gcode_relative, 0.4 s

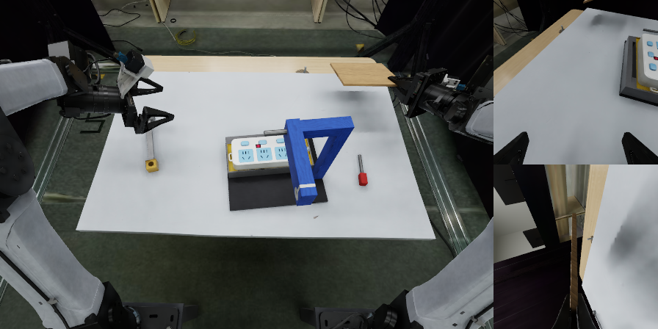R 527 -338 121, 81 50 -32, -37 1 -93, 6. L 459 212 110, 37 -79 -49, -90 -43 0, 94. Camera 58 1 574, 46 2 -89, 2 -100 -1

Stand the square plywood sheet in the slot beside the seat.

T1 G91 G1 X-5.4 Y43.8 Z21.5 A-1.3 B10.5 C0.2 S0.0
T2 G91 G1 X0.0 Y0.0 Z0.0 A0.0 B0.0 C0.0 S94.6
